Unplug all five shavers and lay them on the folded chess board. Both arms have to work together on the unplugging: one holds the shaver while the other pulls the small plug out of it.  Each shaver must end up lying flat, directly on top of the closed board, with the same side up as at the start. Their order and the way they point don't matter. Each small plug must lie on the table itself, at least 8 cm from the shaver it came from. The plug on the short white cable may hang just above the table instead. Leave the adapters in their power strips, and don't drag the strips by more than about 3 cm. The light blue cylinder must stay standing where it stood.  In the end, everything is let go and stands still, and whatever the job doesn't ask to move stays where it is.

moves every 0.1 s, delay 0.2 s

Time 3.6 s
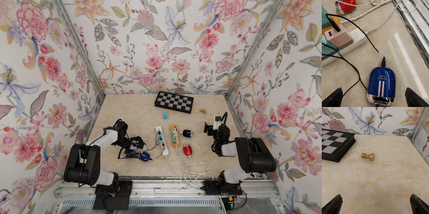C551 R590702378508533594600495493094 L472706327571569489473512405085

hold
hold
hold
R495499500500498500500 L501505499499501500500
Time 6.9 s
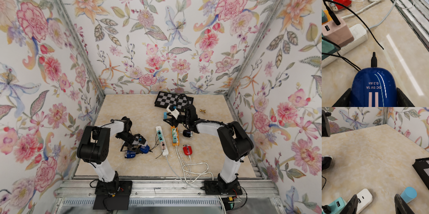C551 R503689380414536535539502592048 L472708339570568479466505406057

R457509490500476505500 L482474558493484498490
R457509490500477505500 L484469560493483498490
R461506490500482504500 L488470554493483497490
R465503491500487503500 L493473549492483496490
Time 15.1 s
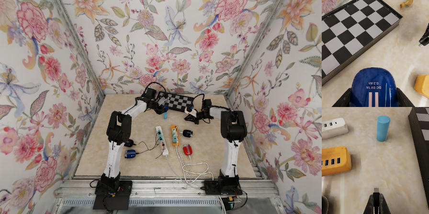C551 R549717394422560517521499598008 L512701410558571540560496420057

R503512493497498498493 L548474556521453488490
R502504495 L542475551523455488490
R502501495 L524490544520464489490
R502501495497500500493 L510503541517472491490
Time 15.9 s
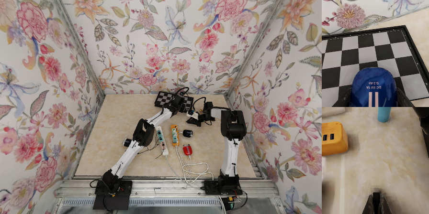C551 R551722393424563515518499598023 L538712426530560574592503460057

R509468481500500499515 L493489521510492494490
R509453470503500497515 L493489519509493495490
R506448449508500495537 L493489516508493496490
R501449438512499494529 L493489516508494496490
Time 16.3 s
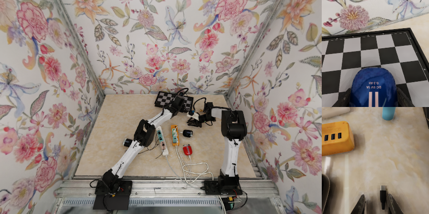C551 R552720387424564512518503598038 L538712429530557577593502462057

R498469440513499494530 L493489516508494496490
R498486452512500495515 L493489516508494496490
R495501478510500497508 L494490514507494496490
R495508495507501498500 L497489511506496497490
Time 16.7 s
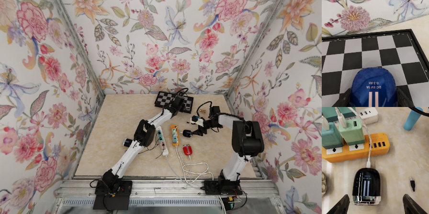C551 R553708365428567517517494598081 L537712430529556578593502464057

R496503508506501499500 L500489506505498497490
R498499508505501500500 L503490503504499498490
R499498505 L504491501503500498490
R499499503 L504494500
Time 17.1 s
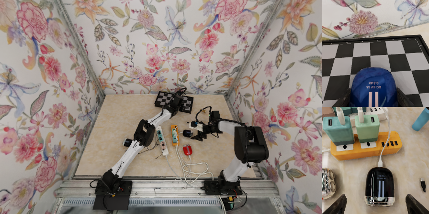C551 R551711363429567520516488598082 L536711433526552581595502468057

L504496499
L503497498
L503497498
L502497498
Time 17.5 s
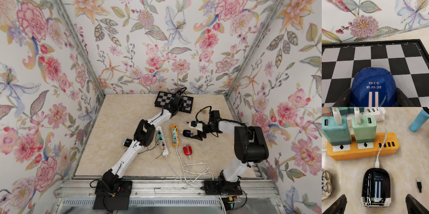C551 R551710364429567521517487598082 L536710433526550582595502469057

L502498499
L501498499
L501498499
L501498499
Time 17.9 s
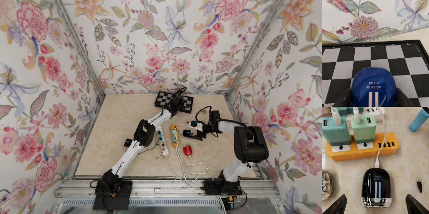C551 R551711364429567521517487598082 L536710433526550582595502469057

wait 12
L500498500
L500498500
L500498500
R497504502498501499500 L500497500500500500514
R494509505497501499500 L500497500500500500511
R490520508493501499500 L499490499500500500508
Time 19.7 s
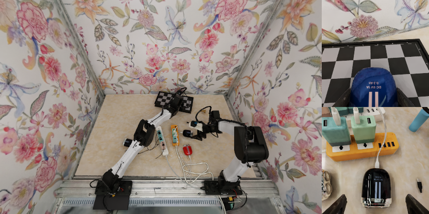C551 R551711364429567521517488598082 L536710433527551582595502468059

R488531511490501499500 L499483497
R491533512490500499500 L497465492
R493527511492500499500 L496448488
R497517510496500500500 L494448482498507501500
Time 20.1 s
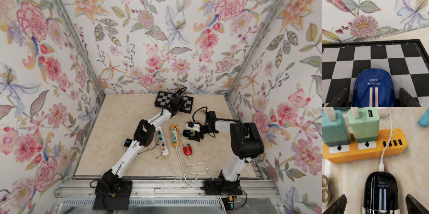C551 R547719364429570513516497599082 L536708433527551582595502468068

R498511509498500500500 L493458477496515502500
R499506507 L493488471492525504500
R500504507 L495512469490532506500
R500502506500500500492 L491527469491536507500
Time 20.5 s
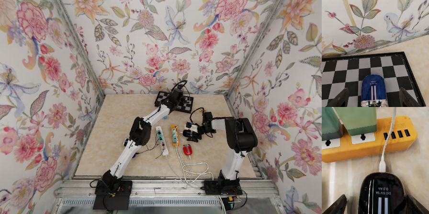C551 R547723365430570510516501599082 L535689426536550579591500459068

R500502506500500500492 L491529467493539506500
R500502506500500500470 L493521460496541504500
R500503505500500500474 L497508455500542500500
R500503504499500500486 L497499451502542497491
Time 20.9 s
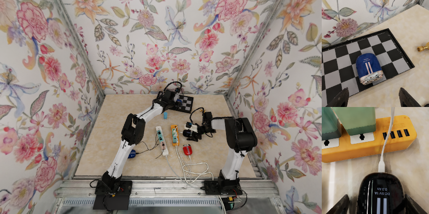C551 R547723366430570510516501599062 L529698417554562557573499432068

R500503501499500500492 L495496450503542496491
R502498507499500502492 L491498451504542495491
R504494513500501503492 L487504450503542494495
R501485522501503511490 L484511447500541495492
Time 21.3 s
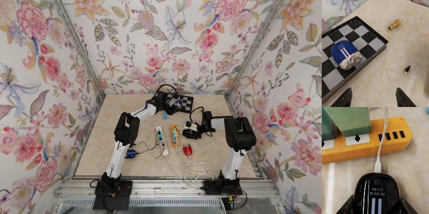C551 R546723367429570510515501599057 L526697404573560533543498410058

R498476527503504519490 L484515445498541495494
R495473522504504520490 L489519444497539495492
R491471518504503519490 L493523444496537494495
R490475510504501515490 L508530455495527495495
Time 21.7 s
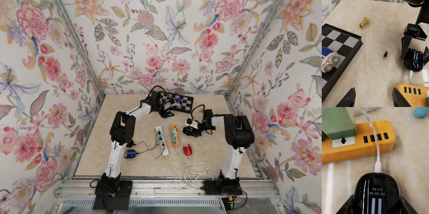C551 R548721374424564514519502598057 L521698393582556507508500400048

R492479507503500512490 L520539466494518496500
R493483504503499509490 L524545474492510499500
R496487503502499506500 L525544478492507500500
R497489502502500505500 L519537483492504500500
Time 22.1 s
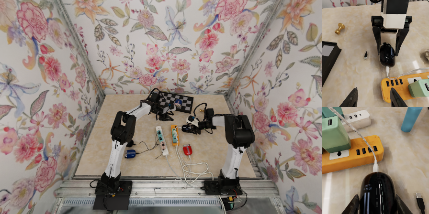C551 R546718376419557516521502598046 L524702385584553492489503401044

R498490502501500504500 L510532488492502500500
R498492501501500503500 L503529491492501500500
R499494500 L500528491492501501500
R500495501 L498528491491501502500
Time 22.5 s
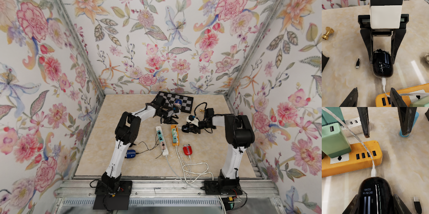C551 R545716376418554516520502598046 L531705382585552489485504401044

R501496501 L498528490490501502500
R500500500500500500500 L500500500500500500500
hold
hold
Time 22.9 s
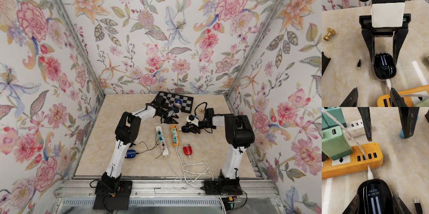C551 R545716376417553516520503598046 L531705383585552489485505401044

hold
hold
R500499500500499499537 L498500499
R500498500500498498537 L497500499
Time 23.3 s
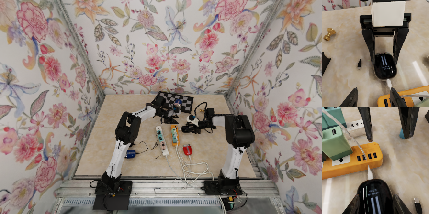C551 R545716376417553516520503598046 L531705383585551490485505401044

R500498499499495495520 L495499499498500500500
R501500498499493492500 L493499498497500501500
R501505495498490488500 L490499498496500501500
R503513492497489485500 L487499498495500501500
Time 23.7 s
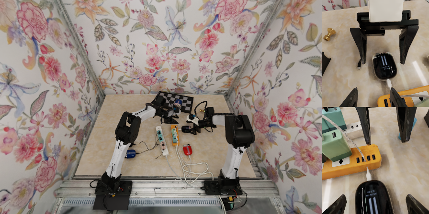C551 R545713378417554515518501598083 L531705383585551490485505401044

R501524488495487483500 L486498498495501500500
R501534486494487483500 L486496497495501500500
R502539485494489485500 L487495496496502500500
R504539485494492488500 L488494495496502499500
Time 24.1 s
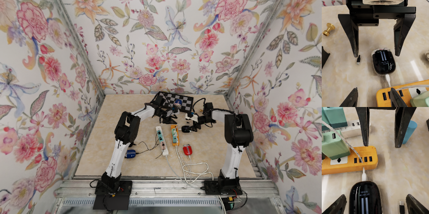C551 R544713380422562508508496600083 L527706383584553489486501401044

R504532488495495492500 L488492496496502499500
R503525491497497494500 L488491496496502499500
R502519493497498495500 L488490496497502499500
R502516493498498496500 L489490495497502498500
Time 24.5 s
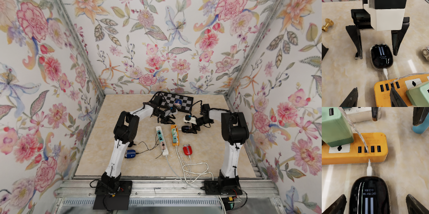C551 R545719378426567503503499600083 L524706383584553487486498401044

R502516493497498496500 L491493494497502498500
R501516492497498496500 L493493494497502498500
R501516492497498496492 L498496493497502498500
R501514493497498496492 L501497493497501498500
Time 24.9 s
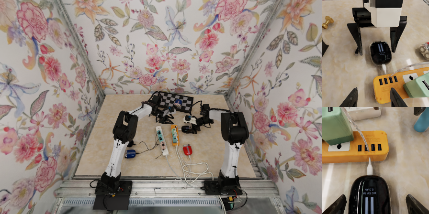C551 R545720378426568503502499600083 L522706383583553486486497401044

R501510494498499497469 L504499493498501498500
R501506496498499499473 L506502493
R501502497499500500486 L507503493
R501502497499500500492 L508503493
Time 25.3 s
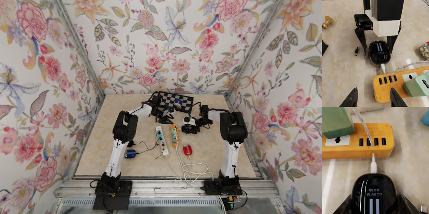C551 R545723377428570501501500600057 L522706383584553487486497401044

R503496501499503503492 L509505492497501499500
R506490504499506506492 L510507492497501499500
R504483502499512513490 L509509493497501500500
R501476498500518519490 L508512493497501500500
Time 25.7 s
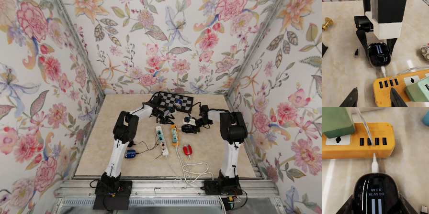C551 R545723377428569501501500600057 L524706383584552487485498401044

R499473500501517518490 L508514493496500501500
R496470508503514515490 L508517493496500501500
R494471517506509512490 L507519493496500501500
R494471517507505510490 L505521494496500502500
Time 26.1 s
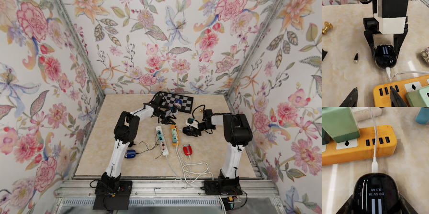C551 R546722372421561509516506599057 L527706382585551487485500401044

R495472514507502508490 L504521495495500502500
R496472512507501507490 L503522495495500502500
R496473511507500507490 L502522495495500502500
R496473511507500507490 L502519495496500502500
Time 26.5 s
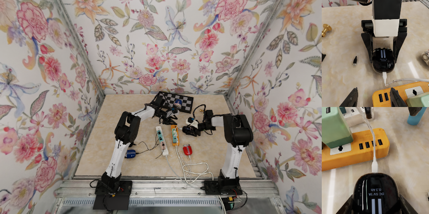C551 R546722374420559513520506598057 L529707382585551486485500401044

R496475510507500506490 L501518495496500502500
R497481508505500505490 L500518495496500503500
R498488505503500503490 L499518495495500503500
R499495503 L499519495495500503500
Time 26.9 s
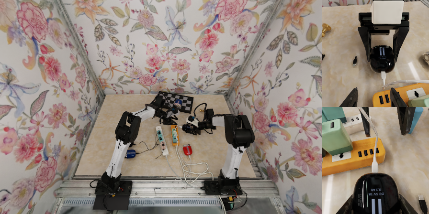C551 R545716376418555516520502598057 L529707382585550487485500401044

R500498502 L499517495496500503500
L499512496497500502500
L499505497
hold
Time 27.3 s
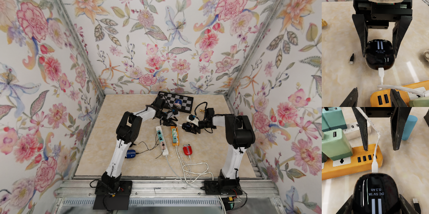C551 R545715376417553516520502598057 L529711381584551485484497401044

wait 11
L504500498
L508500495500501500500
L515501492501503499500
L521501492502505499500
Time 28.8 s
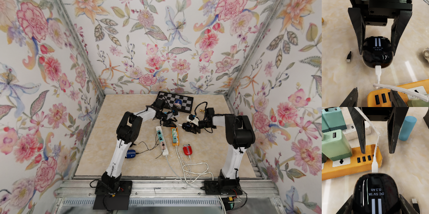C551 R545715376417553516520502598057 L529712380584552484485495401044

L520501495503504498500
L516501500503503498500
L509499504503502498495
L506496507503501498500
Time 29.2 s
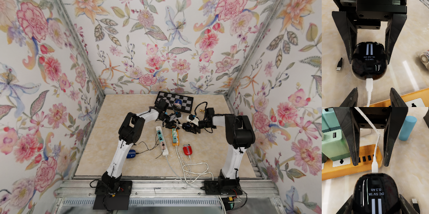C551 R545715376417553516520502598057 L534714375583552480480494402044

L505495507503500498486
L503496505502500498488
L503496505502500499465
L503497505502500499471
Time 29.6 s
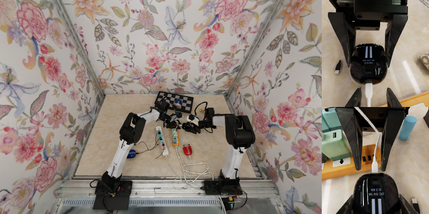C551 R545715376417553516520502598057 L535714376583552480480495402029

L503497502501501498489
L502497501501501498492
R506502500 L499496501501501498492
R511503499 L496496502500501498492
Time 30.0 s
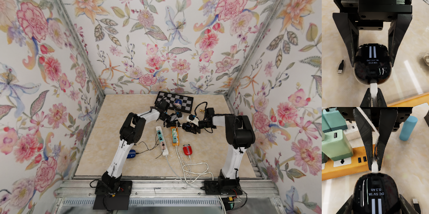C551 R545715376417553516520502598057 L535714377583553481480496402008

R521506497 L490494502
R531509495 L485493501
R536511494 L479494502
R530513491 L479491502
